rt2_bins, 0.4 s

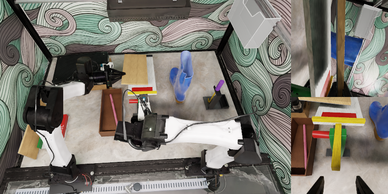R 173 -32 219, 74 1 -67, 2 -100 2, 45. L 421 63 185, 16 -98 -11, 26 -7 96, 8. Camera -124 -23 853, 52 -2 -85, -5 -100 -1

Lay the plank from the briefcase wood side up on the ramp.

0 128 128 128 128 128 128 132 121 129 118 128 128 127 255
